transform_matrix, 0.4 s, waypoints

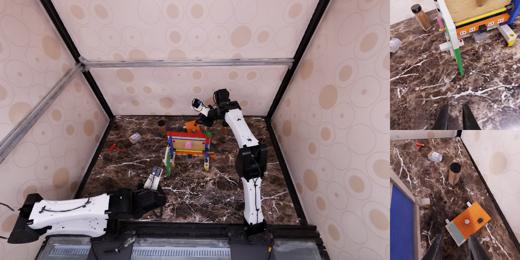R 499 -71 235, 31 71 -63, 94 -31 11, 31. L 172 111 168, 78 -15 -61, -31 -94 -17, 19. Camera -121 -72 885, 64 2 -77, 2 -100 -1
right matrix: 0.113 0.945 0.308 0.499 0.631 -0.308 0.712 -0.071 0.767 0.114 -0.631 0.235; gripper: 0.031
left matrix: 0.549 -0.309 0.776 0.172 -0.320 -0.936 -0.146 0.111 0.772 -0.168 -0.613 0.168; gripper: 0.019

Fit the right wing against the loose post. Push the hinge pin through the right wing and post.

right matrix: 0.130 0.901 0.414 0.544 0.586 -0.407 0.701 -0.086 0.800 0.151 -0.580 0.109; gripper: 0.030
left matrix: 0.531 -0.576 0.621 0.150 -0.656 -0.744 -0.130 0.133 0.537 -0.338 -0.773 0.145
